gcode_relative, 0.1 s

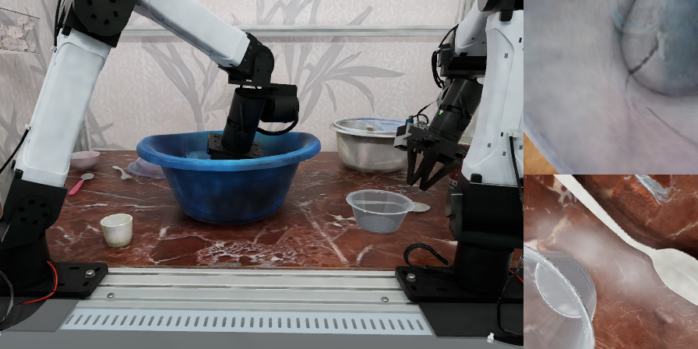R 232 -306 76, -8 39 -92, 27 -88 -39, 30. L 262 63 58, 22 29 -93, 19 -95 -25, 10. Camera -438 -30 303, 95 3 -31, 3 -100 0

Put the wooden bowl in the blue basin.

T1 G91 G1 X0.0 Y-0.2 Z-0.3 A0.0 B0.0 C-0.2 S29.9
T2 G91 G1 X0.0 Y0.0 Z0.0 A0.0 B0.0 C0.0 S0.0
